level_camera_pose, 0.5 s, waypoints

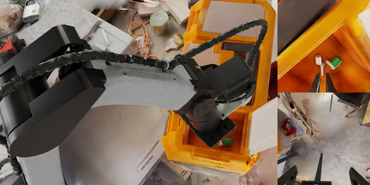R 446 399 100, 20 88 43, 91 0 -41, 93. L 44 723 258, 18 98 1, 58 -10 -81, 12. Camera 713, -14 88 45, 99 16 0
R612600275520588543591500459093 L511681314518598501558490419012

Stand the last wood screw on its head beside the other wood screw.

L511686314518598501558490419011
